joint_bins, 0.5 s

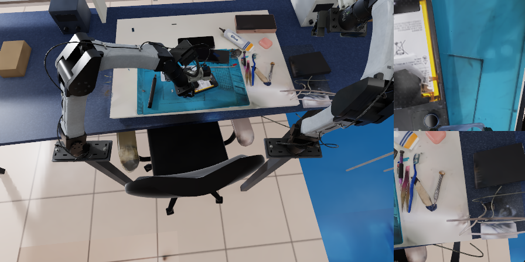R joints -13 78 98 -84 -6 -10, 277 -447 304, 44 0 -90, -2 -100 -2, 92. L joints -57 119 86 -36 10 18, 233 -10 48, 5 -39 -92, -97 -23 5, 33. Camera -281 -17 815, 40 -2 -91, -2 -100 1

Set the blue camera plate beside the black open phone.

128 128 128 128 128 128 255 126 137 117 141 138 156 78
